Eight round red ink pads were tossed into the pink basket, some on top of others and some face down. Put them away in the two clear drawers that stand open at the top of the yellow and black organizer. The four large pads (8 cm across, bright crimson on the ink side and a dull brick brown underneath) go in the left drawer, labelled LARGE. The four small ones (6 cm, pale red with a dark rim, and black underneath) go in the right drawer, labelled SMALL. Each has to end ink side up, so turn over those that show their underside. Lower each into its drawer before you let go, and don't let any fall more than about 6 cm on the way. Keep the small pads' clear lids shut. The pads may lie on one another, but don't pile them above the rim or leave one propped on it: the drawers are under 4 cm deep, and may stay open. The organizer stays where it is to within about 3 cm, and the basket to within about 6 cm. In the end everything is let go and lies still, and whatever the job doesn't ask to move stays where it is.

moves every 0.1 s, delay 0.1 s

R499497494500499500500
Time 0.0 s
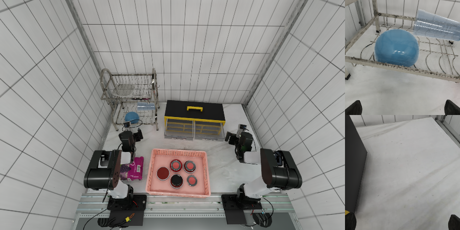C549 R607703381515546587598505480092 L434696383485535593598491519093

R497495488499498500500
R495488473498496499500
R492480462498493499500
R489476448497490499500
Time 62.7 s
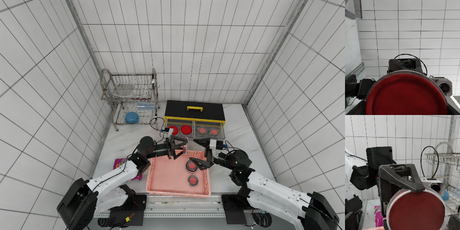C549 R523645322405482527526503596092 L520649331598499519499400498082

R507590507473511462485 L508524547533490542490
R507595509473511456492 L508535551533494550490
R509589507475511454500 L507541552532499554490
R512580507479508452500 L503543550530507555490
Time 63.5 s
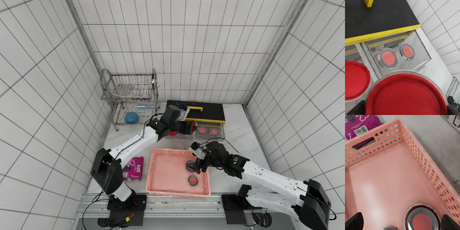C549 R525689328437573526550512586077 L529661367569563535569458441082

R520548503489494456500 L480540531512531551490
R520544501491494464500 L479540523507530545490
R520540499492494470500 L478540514503529539490
R517529497495495480500 L478535502499521528490
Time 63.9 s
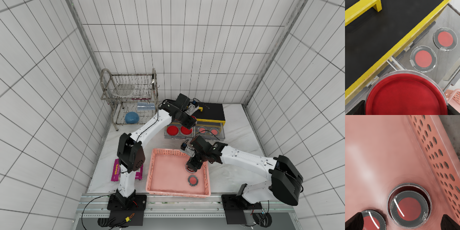C549 R528703330469594514548503587077 L528671379546584529559496420082

R512520497498496488500 L481527497498515519490
R508510497500497494500 L484517494497509511490
R505506497500498497500 L490508497498505506490
R505506497500498497500 L493504499498502503490
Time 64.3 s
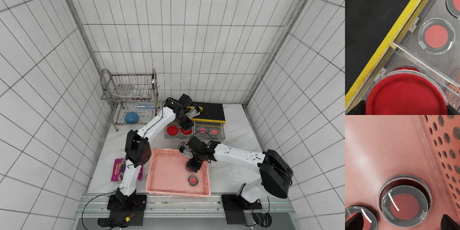C549 R529707330475596512547501588077 L524676379537590524549503413082

R505506497499499497500 L495504500
R505506497499499497500 L496504500
R505506497499499497500 L496504500
R505505497499499497500 L497503500
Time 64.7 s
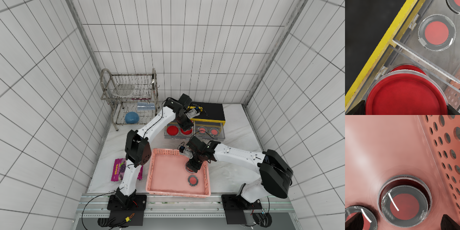C549 R529707330476596512546501589077 L523677379536590523548504412082

R504505496 L498502499
R504504496
R504503497
R503502498
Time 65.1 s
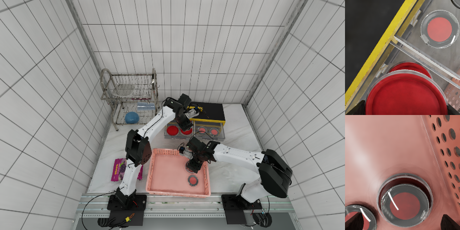C549 R530708329477597511545501589077 L522677379535591522548503412082

hold
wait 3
R501503501 L501503500
R501506501 L501506500499500501490
R501512501 L502512500498500501490
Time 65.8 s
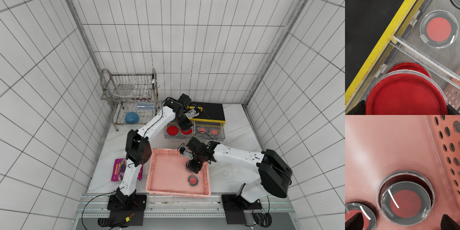C549 R531709329479597510545501589077 L523677379535591522548503412082

R500516503 L503518500497501502490
R499517505 L506521499497501502490
R497516506502500503500 L507522499496502503490
R495510507503500504500 L509519498497502502490
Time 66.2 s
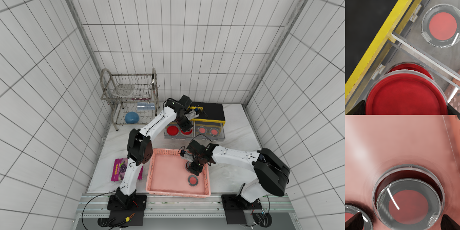C549 R533715327481598508545501589077 L523683379533593519548501412082

R494505508503500504500 L509515498498502501490
R495502506502501503500 L507508497
R496502505 L506504498
R497502504 L506503498
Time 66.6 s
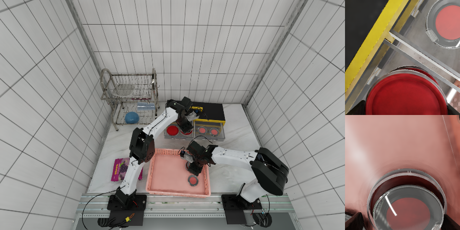C549 R532716328479597511545500589077 L523686380531594517548500412082

R497502504 L506503498
R498502503500501502476 L506503498500501500514
R498502502500500502476 L505503498500501500505
R499503501500500501487 L505503498
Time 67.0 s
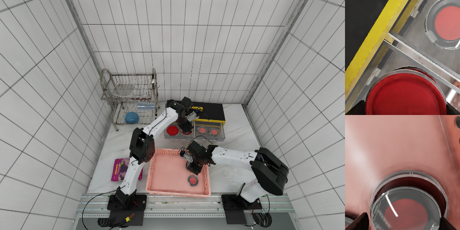C549 R531716329478597511545500589064 L524686380531593517548500412086

R500503501500500500493 L504503498
R500498501500501500493 L502499499
R500493501500501500493 L499496499501500500500
R503478503500502501490 L494484499502499498500
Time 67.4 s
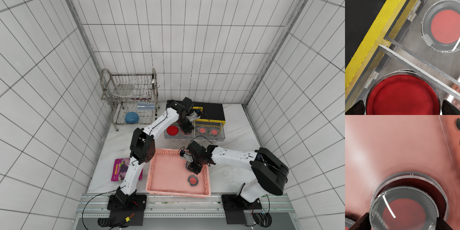C549 R531716329478597511545500590061 L525686379532593517547500412086

R506463504500503501490 L490473499504499497500
R510441509501506502490 L475461497506497496500
R511423515503508504490 L462449495507496495500
R516418524503510504490 L440447492506493495500
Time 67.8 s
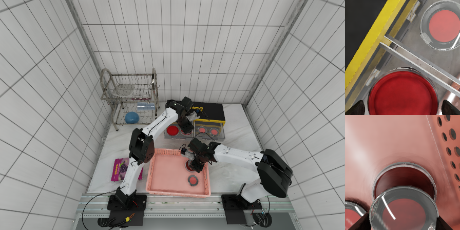C549 R533708330479597511547500588061 L523684378533593518547500412086

R523423528502511502490 L428451491505492496500
R529433536500511501490 L422466479502490498500
R530439541500510500490 L424477469501490499500
R527450548499510500490 L428485456500489499500
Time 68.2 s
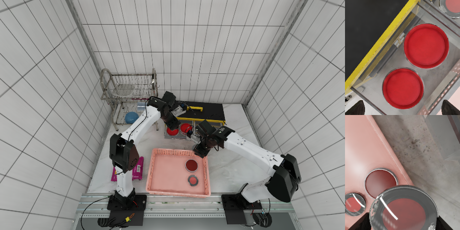C549 R540681346477595521561497579061 L498670374533591526558502419086

R523459551499509501490 L431486451501488498500
R520475552499509501490 L433487449502487497500
R517484554501509502490 L434489449502487496500
R512496547501508502490 L434495447502489497500
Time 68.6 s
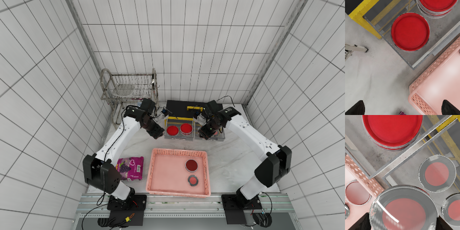C549 R547673366480595524571497570061 L475667358531590531570501429086

R507503542502507503490 L435500444501491498500
R503503528503505503490 L442505446500495499500
R499499520504503504490 L450507449499498499500
R496492513505502504490 L467508459498502499500
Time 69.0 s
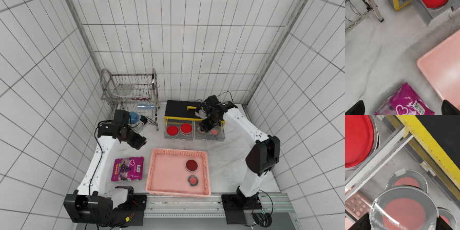C549 R550678375483596523575498566061 L455666346528588538579502439086

R496490509505501504490 L480508466497504499500
R497490507504501503490 L494506476497506498500
R497491506503501503490 L500504482498504498500
R498491505503501503490 L503503486498504498500
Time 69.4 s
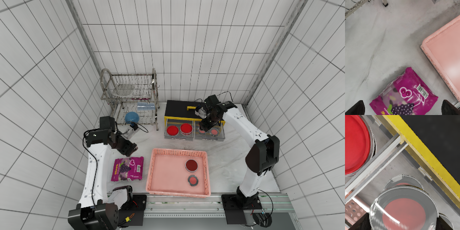C549 R550678377482595525575497566061 L447667339528588538579501438086

R498491505503501503490 L504503488498502499500
R498492504503501503490 L503503489
R499492503502501502490 L502502490
R499493502 L502502491
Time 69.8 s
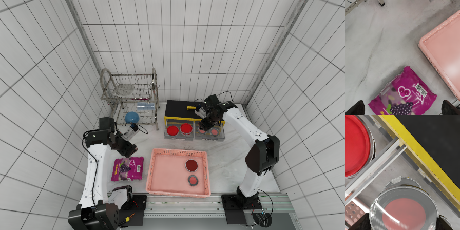C549 R549678378481595526576497565061 L448668337529588537578500437086

R499493501 L501501494
R499495500 L501501497
R500497500
R500497499
